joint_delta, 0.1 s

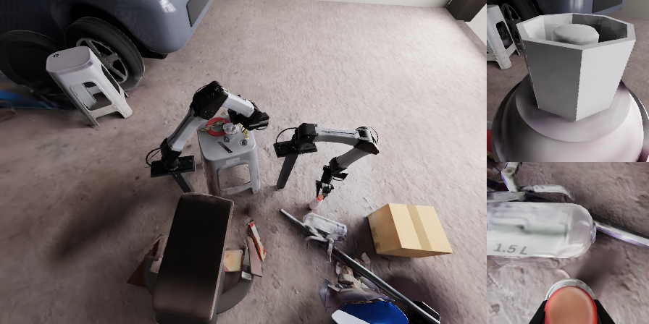R joints -107 182 73 7 45 109, -180 -492 -314, -64 34 -69, 51 86 -5, 36. L joints -74 138 95 -62 -75 -105, 271 -33 69, 91 34 -25, 34 -94 -2, 58. Camera -519 50 820, 51 -9 -86, -18 -98 -1

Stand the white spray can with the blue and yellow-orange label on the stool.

R499512486502506494464 L500501500509499500460
